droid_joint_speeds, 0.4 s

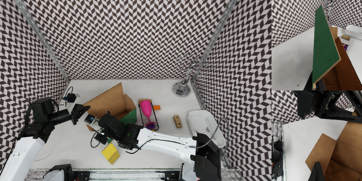R joints 68 94 72 -8 0 -2, 190 155 219, 32 80 -51, 93 -36 2, 0. L joints 5 56 48 -24 52 25, 286 201 262, 59 -73 -34, -77 -64 4, 4. Camera -42 -53 797, 64 0 -77, 0 -100 -1

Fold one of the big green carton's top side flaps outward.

[0.03, 0.00, 0.11, -0.11, 0.02, 0.02, 1.00, 0.00, 0.00, -0.01, 0.02, 0.00, -0.02, 1.00]
